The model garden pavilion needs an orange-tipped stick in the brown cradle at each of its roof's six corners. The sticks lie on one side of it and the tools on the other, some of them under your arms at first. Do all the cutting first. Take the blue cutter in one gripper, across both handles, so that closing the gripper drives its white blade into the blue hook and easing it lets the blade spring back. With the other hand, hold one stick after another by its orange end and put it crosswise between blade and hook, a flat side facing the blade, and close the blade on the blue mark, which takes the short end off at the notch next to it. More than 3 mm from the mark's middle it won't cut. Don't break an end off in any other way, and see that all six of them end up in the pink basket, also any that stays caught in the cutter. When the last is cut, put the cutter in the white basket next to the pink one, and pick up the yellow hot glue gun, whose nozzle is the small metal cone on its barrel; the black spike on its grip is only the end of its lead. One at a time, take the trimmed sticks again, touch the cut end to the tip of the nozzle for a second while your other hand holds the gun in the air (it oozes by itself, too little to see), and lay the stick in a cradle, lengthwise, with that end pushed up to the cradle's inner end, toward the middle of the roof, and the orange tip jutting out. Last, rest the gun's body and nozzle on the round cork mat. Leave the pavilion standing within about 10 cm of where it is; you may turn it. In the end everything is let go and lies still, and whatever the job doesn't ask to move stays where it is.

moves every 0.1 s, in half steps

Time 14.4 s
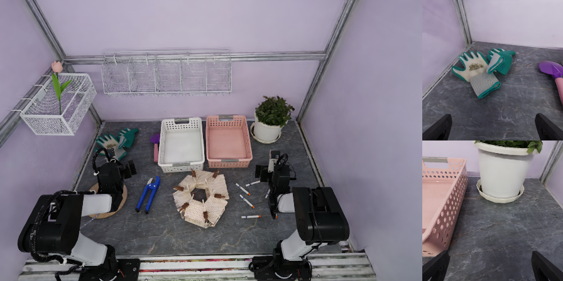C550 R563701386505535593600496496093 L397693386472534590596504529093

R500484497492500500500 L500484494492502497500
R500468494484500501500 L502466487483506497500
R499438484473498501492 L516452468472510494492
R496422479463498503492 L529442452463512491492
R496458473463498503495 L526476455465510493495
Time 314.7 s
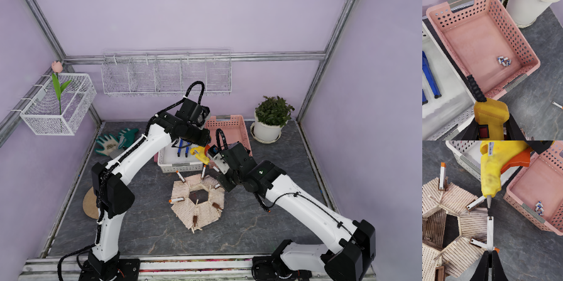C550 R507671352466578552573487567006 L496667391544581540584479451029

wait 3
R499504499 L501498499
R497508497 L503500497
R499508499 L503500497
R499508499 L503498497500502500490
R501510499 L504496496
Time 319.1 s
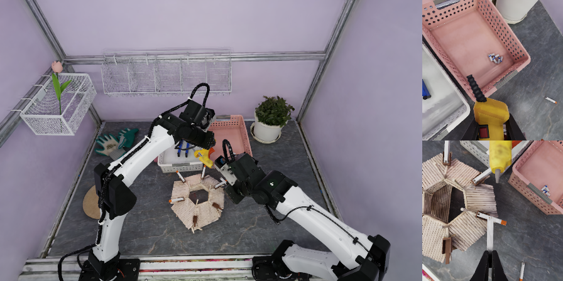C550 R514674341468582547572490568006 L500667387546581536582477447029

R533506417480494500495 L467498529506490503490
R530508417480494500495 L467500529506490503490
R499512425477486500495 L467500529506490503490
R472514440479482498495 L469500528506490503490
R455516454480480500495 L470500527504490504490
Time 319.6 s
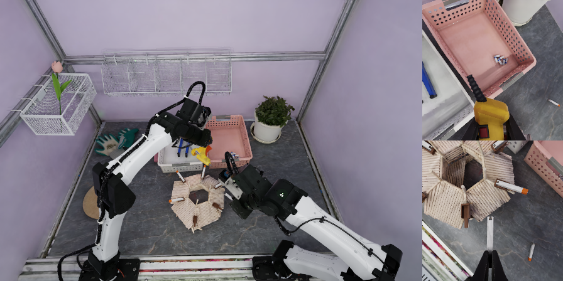C550 R517677327469588535567495574006 L497667390545581537583477450029

R461506469486486503495 L473500524504492504490
R463500483490490504495 L474498522506492503490
R468494490491494506495 L474500522504492504490
R468496496493494504495 L474500522504492504490
R467494498493494504495 L476500521504492504490
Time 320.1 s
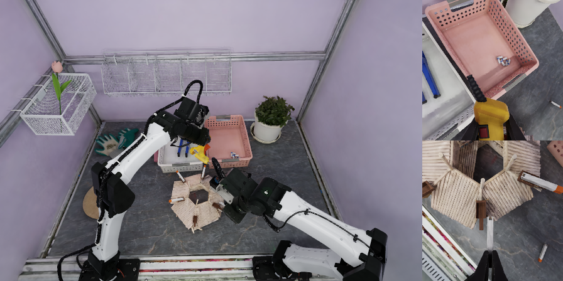C550 R513682324472593526564498577006 L495666391545581538584477451029

R467488498496494507495 L477502520504492504490
R472488500496496507495 L477502520504492504490
R475490500497496506495 L477502520504492504490
R477492503496496504495 L476502521504492504490
R477490503497496506495 L477502520504494504490
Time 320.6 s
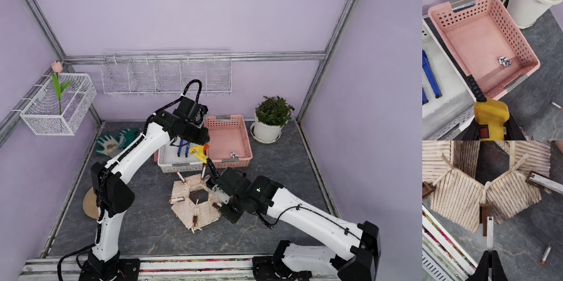C550 R511684324475594522563498578006 L494666392545581539584477452029

R482488501499496507495 L479502518504494504490
R484488498499496507495 L480502517504494504490
R484488498499496507495 L481502515504494504490
R484488498499496507495 L481502515504494504490
R484488498499496507495 L483502514504494504490
R486488497499498507495 L489502511504496504490
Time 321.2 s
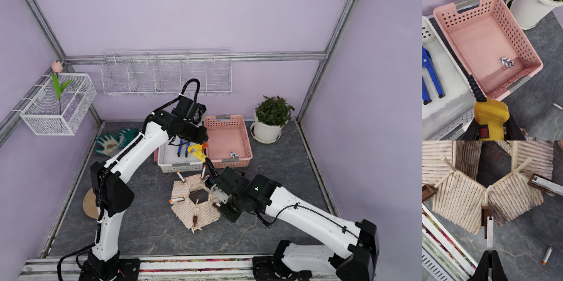C550 R510684324474594521563500578006 L492666393544581540585477453029

R489488500500498506495 L493502507
R493490501 L497502503
R496492501
hold
hold
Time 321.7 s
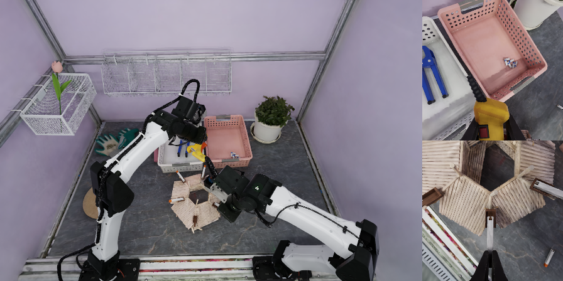C550 R509683324472594521562501578006 L492667394542581541586479453029

hold
L501496499
L501496499
L501496499
L501496499
L501496499
L501496499
L501496499
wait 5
R499504501
R500508500497500497495
R499512501496500496495
R499516501496500493495
R499520501494500491495
R500518500494500491495
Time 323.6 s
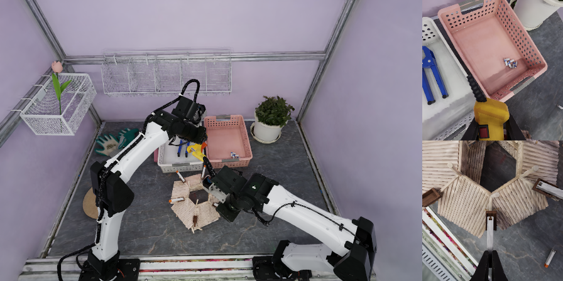C550 R508684324473594519562501579006 L492667394542581541586479453029

R500514500496500496495
R501510499
R499508501
R497510503
R494510506
R493510507
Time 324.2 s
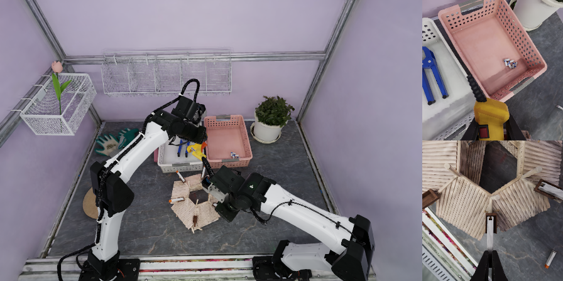C550 R508685324474595519562501579006 L492667394542581541586479453029

R494508506
R499506504
R499506504
R499506504
R499506504
R499506504
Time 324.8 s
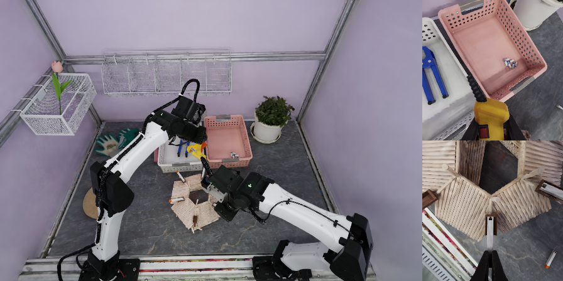C550 R507686324475595518562501579006 L492667394542581541586479453029

R499504504
R497504503
R497504503
R499502501500500500523
R500500500500500500523
R503486497504500504517
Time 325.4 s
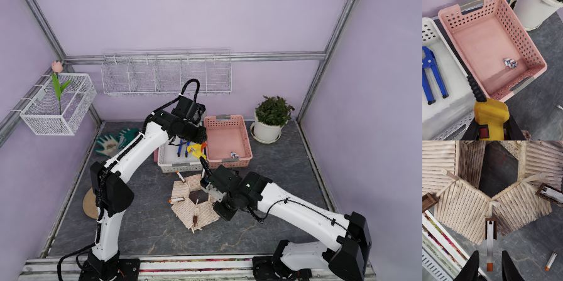C550 R506686325475595518562501579028 L492667394542581541586479453029

R510470493507500510500
R520456486508500511500
R528444480510500513500
R541444471506500509500
R554448466
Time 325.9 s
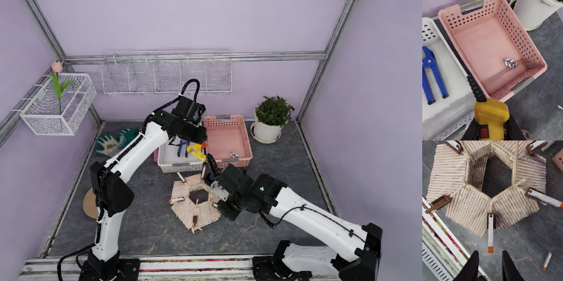C550 R508678324467591525562501579028 L492667394542581541586479453029

R577470469
R596490475494500494500
R589504477493498493500
R582532478494498494500
R575556482494500494500
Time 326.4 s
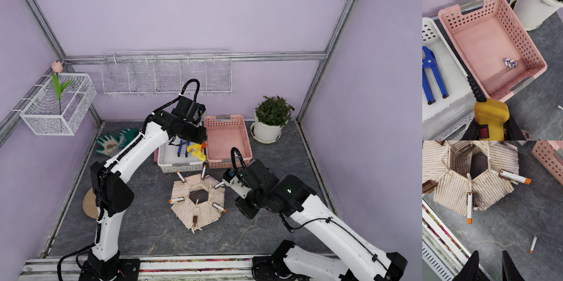C550 R521673325467590529566500575028 L492667394542581541586479453029

R572562488496502499500
R562560500501504501500
R551558509506504506500
R545564512507504507500
R545564514508504509500
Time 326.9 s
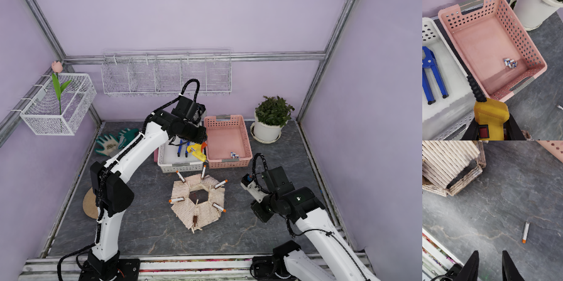C550 R537688327471590533575500566028 L492667394542581541586479453029

R542562517510504510500
R541558519511504511500
R538558521511504511500
R535558521513502510500
R531554520513500510500
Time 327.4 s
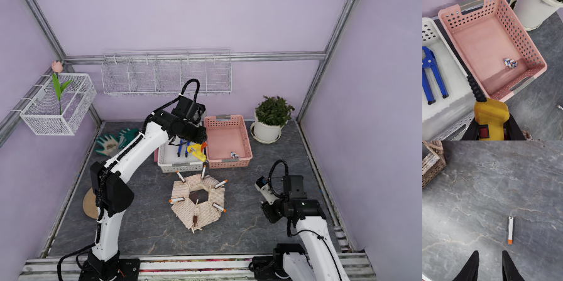C550 R549701332473587541583500556028 L492667394542581541586479453029

R517538514511498509500
R510530513510496510500
R507526510508496509500
R508528506506498509500
R504526501504498507500
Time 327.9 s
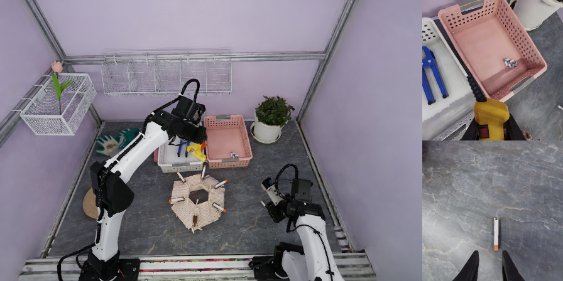C550 R555707336473584546585499552028 L492667394542581541586479453029

R500522500504498507500
R497518497504498507500
R499518496503498509500
R497518494501498507500
R497520494500498508500
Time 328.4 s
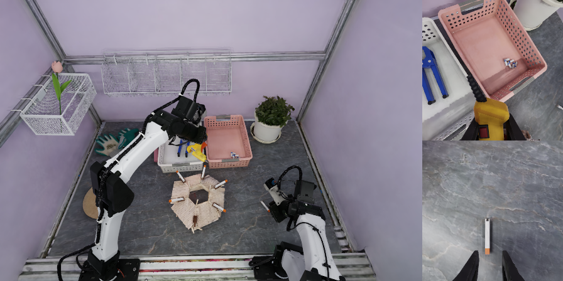C550 R558709338473583549586498551028 L492667394542581541586479453029

R493518493500498508500
R490514490500498508500
R486510489499496507500
R486508486499496507500
R486508486499496507500
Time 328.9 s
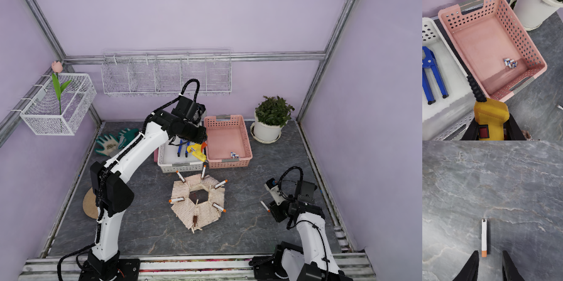C550 R558711339473583549587499550028 L492667394542581541586479453029

R486508486499496507500
R487506487497496506500
R492502491
R494502491
R496502493
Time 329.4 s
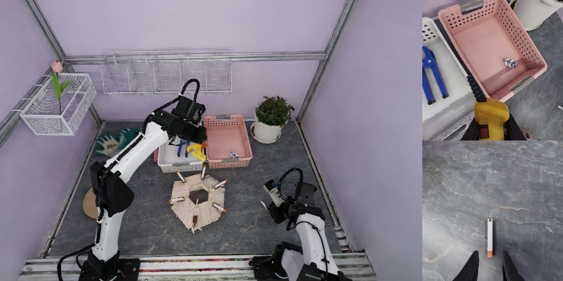C550 R557712338470582549586501552028 L492667394542581541586479453029

R497502494
R499502496
hold
hold
hold
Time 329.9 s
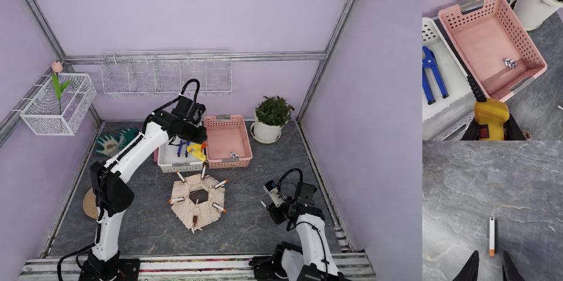C550 R556712337469582548585502552028 L492667394542581541586479453029

hold
R501516501
R501530501
R501536504
R506530511504498499500
R507520518506498497500
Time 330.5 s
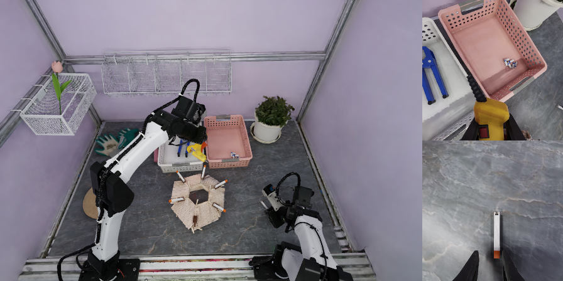C550 R556718335468583545585504552028 L492667394542581541586479453029

R506516520509498497500
R506506520509500497500
R504502513507500499500
R504502507
R503502506
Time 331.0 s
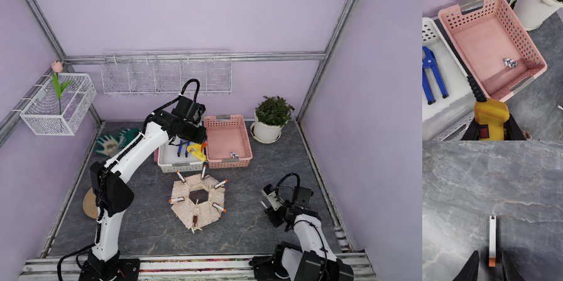C550 R556719337469582547585502552028 L492667394542581541586479453029

R501502504
R501502504
R503502503
R501502501500500497472
R501502501500500497472
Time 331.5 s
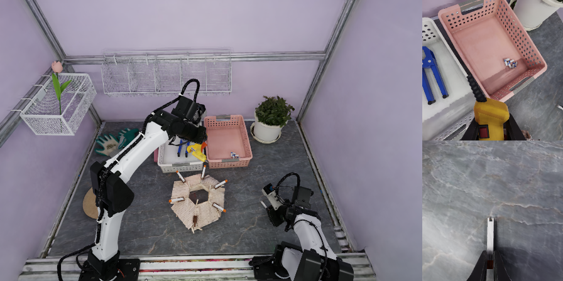C550 R556719338469582548585502552008 L492667394542581541586479453029

R500502497499500499490
R503502497499502499495
R503502497499502499495
R501502499499500499495
R503480497
R503458497 L501500499
R496432504 L503500497
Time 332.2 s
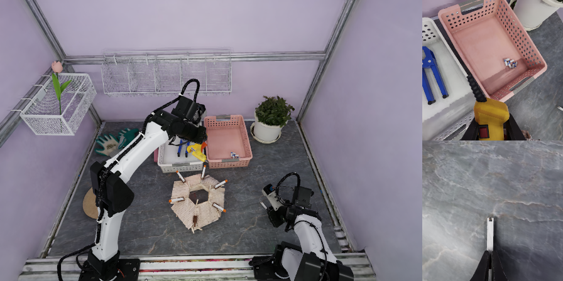C550 R556717337469582547585502552006 L492667394542581541586479453029

R490410515503498497495 L504500496
R477408522503496497495 L504500496
R464414521501496499495 L504500496500502500490
R460420522501496499495 L506500494
R473438518 L506500494
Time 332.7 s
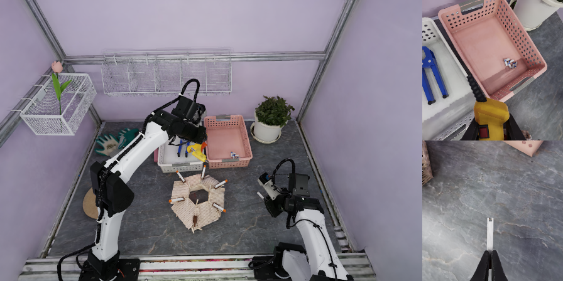C550 R550702341467582548581498558006 L492667394542581541586479453029

R474436522503502500495 L507500493
R469430525503502497495 L510500490
R457418531506500497495 L510500490
R470428529507502499495 L510500490
R473432527507504499495 L509500492500502500490
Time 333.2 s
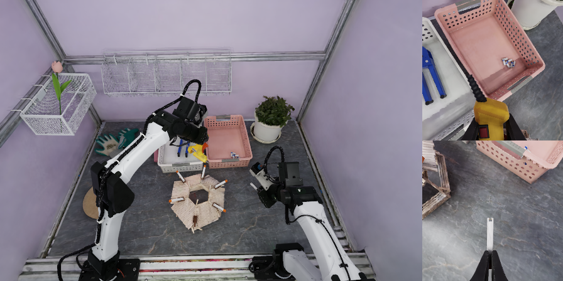C550 R543690345467581548579496561006 L493667393543581541585479452029

R470430527504504499495 L507500493
R456418532506498497495 L509500492500504500490
R469428531507502499495 L507500493
R462436524509502497495 L509500492
R452440517506502497495 L509500492
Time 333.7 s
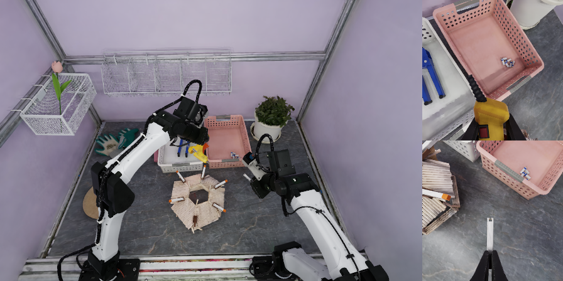C550 R534680349466581548576493564006 L494667393543581540585479452029

R436432518509498497495 L510500490
R459442521508502500495 L509500492
R455460511510504499495 L507500493
R445476501510504499495 L507500493
R429476497510500499495 L507500493
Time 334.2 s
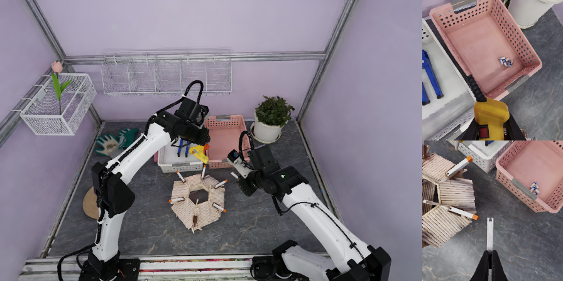C550 R522676348466582546571490569006 L495667392543581540585479451029

R445472507511506503495 L507500493
R455464522513510504495 L506500494500502500490
R459460529514510506495 L504500496
R457460531516508507495 L503500497
R460462528514508509495 L503500497
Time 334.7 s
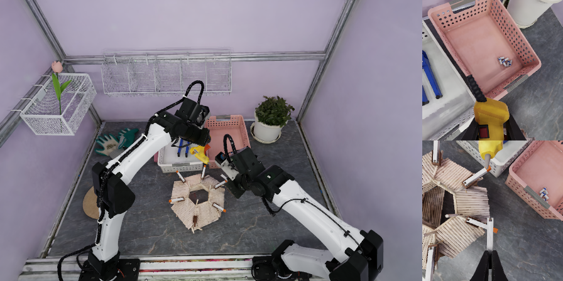C550 R514676347468583546571489570006 L495667391543581540584479451029

R466464525514506509495 L504500496
R473462524514506509495 L504500496
R474462525513506507495
R473462527513504507495
R470464527511504509495
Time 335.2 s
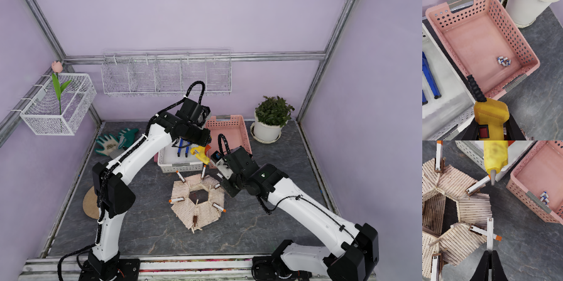C550 R511676348468582547571488569006 L496667391544581539584479450029

R472466525511504509495
R474466522511504509495
R477464522511504509495
R481464521511504509495
R484464521511504509495
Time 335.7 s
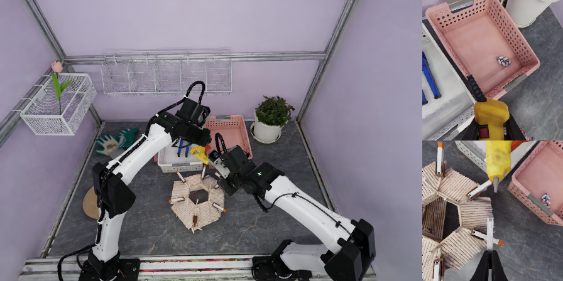C550 R509676349468582547572488569006 L496667391544581539584479450029

R486466520511504509495
R486466520513502507495
R487470515510502507495
R491482511507502504495
R497492506
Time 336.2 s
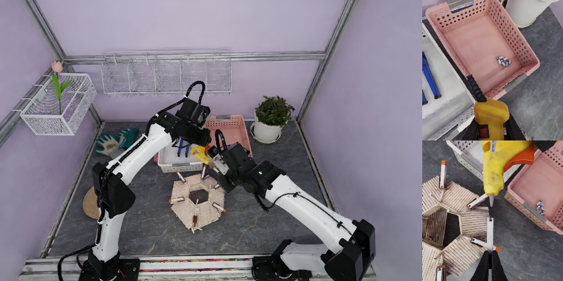C550 R507671351466579551573487567006 L496667391544581539584479450029

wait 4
L503500497
L506500494500502500490
L510500490
L514500489500504500490
L516500487
L514500489
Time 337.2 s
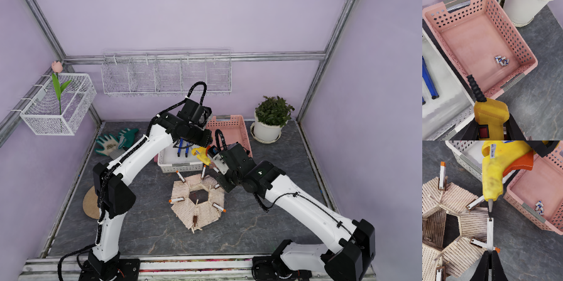C550 R507671352466579552573487567006 L497667390544581539583479449029

L510500490500504500490
L509500492
L507500493
L509500492
L507500493
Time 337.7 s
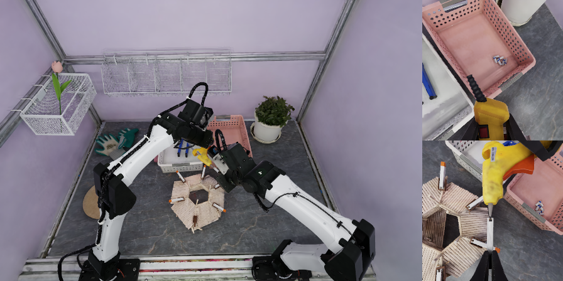C550 R507671352466579552573487567006 L498667389544581539583479448029

L506500494
L504500496
L503500497
L503500497
L503500497
L503500497
hold
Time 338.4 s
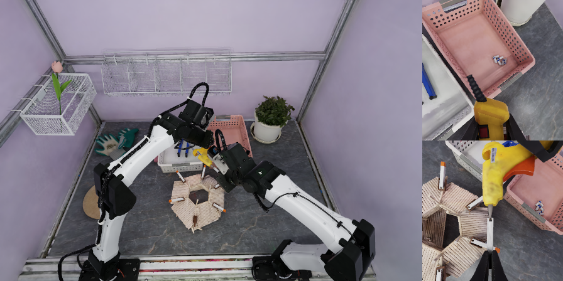C550 R507671352466579552573487567006 L499667388544581539583480448029

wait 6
R501500490499502501495 L479494513497494497490
R504500479499506501495 L456488527496484493490
R503500469496508501495 L430484535490474490490
R507500462496512501495 L411482540487466490490
R512502466494514500495 L413482538487466490490
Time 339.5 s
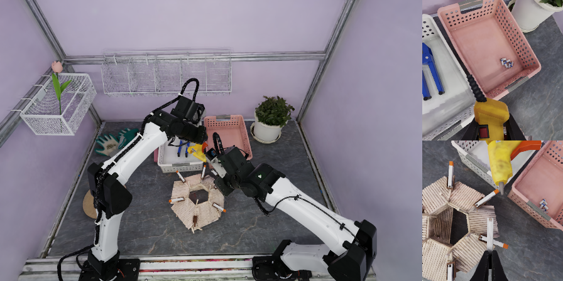C550 R505670347466579551574489566006 L490664393543580542587475459029

R509504458492520500495 L412494516483462491490
R506506449489526500495 L412506499477460491490
R506504458490522501495 L432510494480470494490
R509498458491528503495 L431508492480464494490
R507496453491532503495 L421512491480460494490
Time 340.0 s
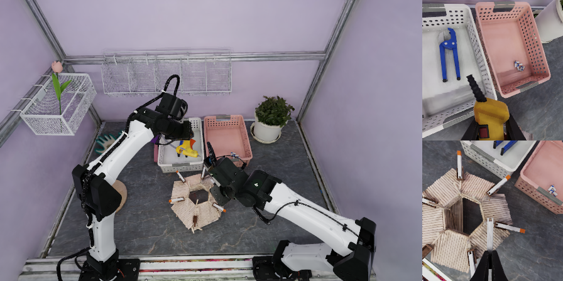C550 R503672338470582549579493560006 L477663394538582543593467481029

R500494441489534503495 L405520481476452496490
R502496439487536504495 L397520478475448497490
R505502442487540501495 L396518477476444496490
R508508442484542498495 L398522474475444497490
R507508445486542497495 L400530470476444498490
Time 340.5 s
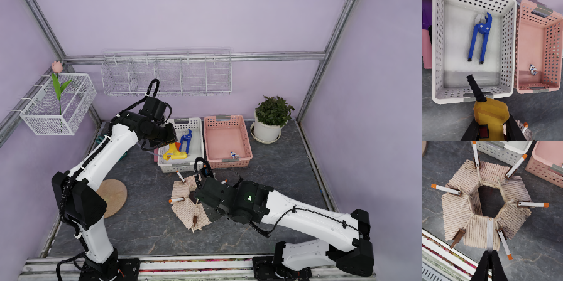C550 R498670324473585546587501549006 L459665389529586542592463514029

R512506449487542498495 L400534470476446501490
R516506465492534497495 L420532475480458503490
R517506466493532496495 L420532475482458504490
R514506466493532496495 L415536474482458504490
R512506469494528494495 L421536474482462504490
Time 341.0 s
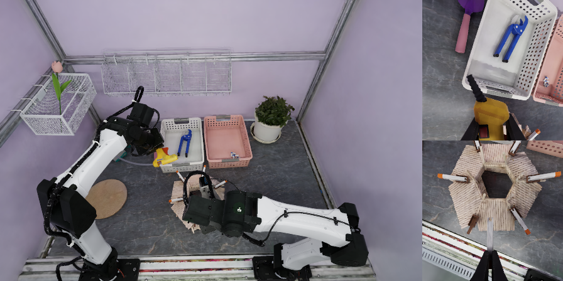C550 R495670314478588542594507535006 L445669384519590540584464540029

R509508475494528494495 L415536474483460506490
R507510482494530494495 L413538471482460507490
R504512484496526496495 L414540470482462507490
R503514489496526496495 L410542468483462508490
R503514489496524496495 L410546465483462511490
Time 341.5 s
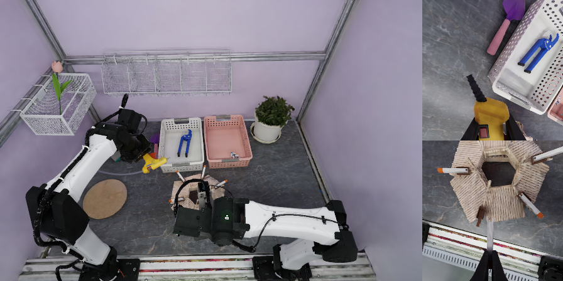C550 R492671309482590540597510522006 L431675379509593536574469560029

R497514489494524494495 L406550461482462513490
R504512493497518494495 L431536475486472511490
R503518500496516493495 L429536474486474511490
R500522506494516494495 L427540468486474511490
R494526508493518493495 L411548458482470513490
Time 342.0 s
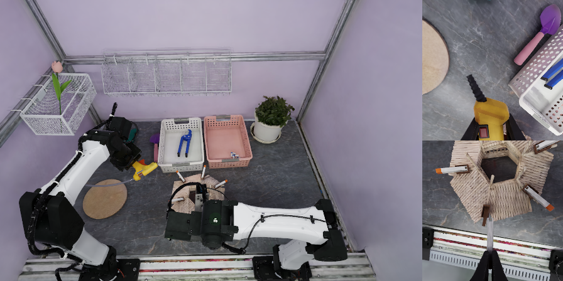C550 R489673307485591539599511513006 L420680374501595532565475572029

R494522508494514494495 L424540465483476511490
R494520508493514496495 L427538466484476513490
R494520511494514497495 L425542461484476513490
R493522513494514497495 L416548451480470514490
R496522510496512496495 L427540460482474513490
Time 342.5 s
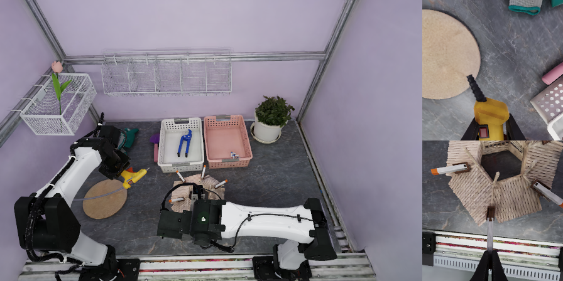C550 R485676308488592537599511506006 L406687368493597525553483583029

R499520510494510494495 L428538458483474511490
R500520508496510493495 L425542456483472511490
R501522510496508493495 L416548446482468513490
R504520507497506491495 L431538456483474511490
R507520507497506491495 L431536456483472511490
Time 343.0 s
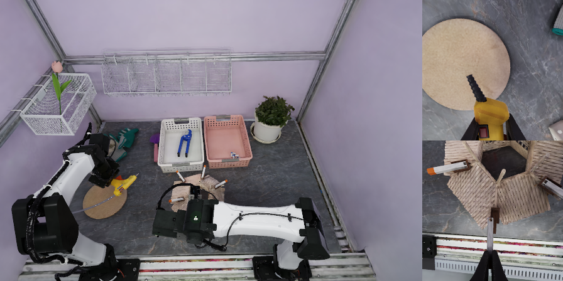C550 R482679308490593535599510503006 L393695361485597517538490592029

R510520507497506489495 L427536457486470511490
R508520509497506489495 L418542451483466511490
R510520507497506489495 L421540451483466511490
R513518507499506490495 L431534458484470510490
R514516506499504490495 L444532463486474508490
